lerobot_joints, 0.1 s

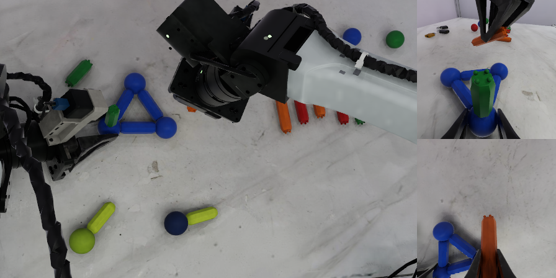R joints 48 116 92 -52 14 71, 324 -6 71, 32 0 -95, -39 -91 -13, 17. L joints -7 116 22 66 62 26, 291 120 24, 30 -92 -23, -95 -31 1, 33. Camera 3 201 728, 34 -30 -89, -11 -95 27
{"right_j1.pos": 47.8, "right_j2.pos": 115.8, "right_j3.pos": 91.8, "right_j4.pos": -52.5, "right_j5.pos": 14.1, "right_j6.pos": 70.8, "right_grip.pos": 18, "left_j1.pos": -6.7, "left_j2.pos": 115.6, "left_j3.pos": 21.5, "left_j4.pos": 65.8, "left_j5.pos": 61.8, "left_j6.pos": 25.6, "left_grip.pos": 35}

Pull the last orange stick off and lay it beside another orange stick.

{"right_j1.pos": 46.7, "right_j2.pos": 107.2, "right_j3.pos": 79.9, "right_j4.pos": -39.5, "right_j5.pos": 23.6, "right_j6.pos": 57.6, "right_grip.pos": 0, "left_j1.pos": -5.9, "left_j2.pos": 115.2, "left_j3.pos": 21.8, "left_j4.pos": 65.7, "left_j5.pos": 59.4, "left_j6.pos": 25.3, "left_grip.pos": 0}
